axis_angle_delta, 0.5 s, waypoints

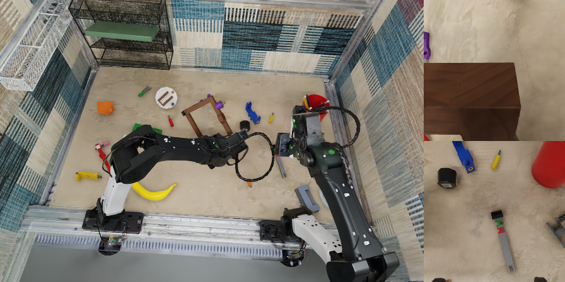R 239 -266 225, 62 1 -79, 1 -100 -1, 62. L 315 -42 58, 71 1 -70, -59 -53 -61, 18. Camera -184 -28 946, 49 1 -87, 6 -100 2

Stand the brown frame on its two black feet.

right position: 0.0 0.0 0.0; gripper: 6.3
left position: 1.7 -2.5 4.0; rotation: -0.74 -0.51 0.44 33.1; gripper: 0.0
